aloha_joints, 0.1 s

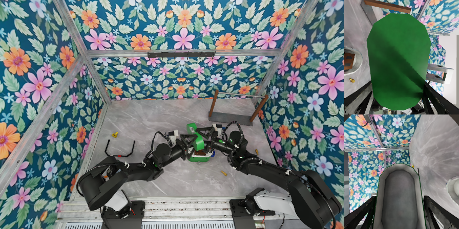R joints 27 70 26 38 -33 89, 283 -59 218, 49 86 -12, -10 -8 -99, 93. L joints -50 87 29 59 10 -97, 252 -40 221, 50 -87 1, 10 7 99, 82. Camera -114 71 888, 63 0 -78, -2 -100 -1
[-0.867, 1.510, 0.509, 1.025, 0.169, -1.695, 0.88, 0.465, 1.229, 0.450, 0.666, -0.583, 1.551, 1.00]

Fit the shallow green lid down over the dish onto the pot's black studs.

[-0.867, 1.510, 0.509, 1.025, 0.169, -1.695, 0.44, 0.461, 1.223, 0.447, 0.666, -0.587, 1.554, 1.00]
